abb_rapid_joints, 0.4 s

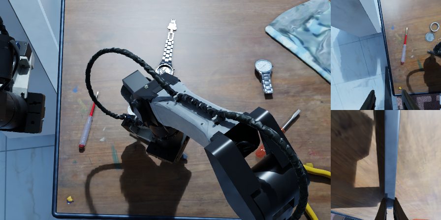R joints 37 114 73 -62 7 -26, 251 -65 19, -10 -22 -97, 90 -44 1, 12. L joints -3 73 71 -69 0 2, 268 215 201, 32 -3 -95, -9 -100 0, 39. Camera 7 -1 868, 38 -4 -93, -1 -100 4
T_ROB_R: MoveAbsJ [37.2,114.0,73.2,-61.9,6.8,-25.6], vmax, fine, tool0;
T_ROB_R: g_MoveTo 12.0;
T_ROB_L: MoveAbsJ [-3.2,73.3,71.3,-69.4,0.4,1.9], vmax, fine, tool0;
T_ROB_L: g_MoveTo 39.5;

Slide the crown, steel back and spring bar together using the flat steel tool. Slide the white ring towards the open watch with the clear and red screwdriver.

T_ROB_R: MoveAbsJ [38.0,115.1,74.0,-62.6,6.3,-24.6], vmax, fine, tool0;
T_ROB_R: g_MoveTo 9.2;
T_ROB_L: g_MoveTo 39.9;
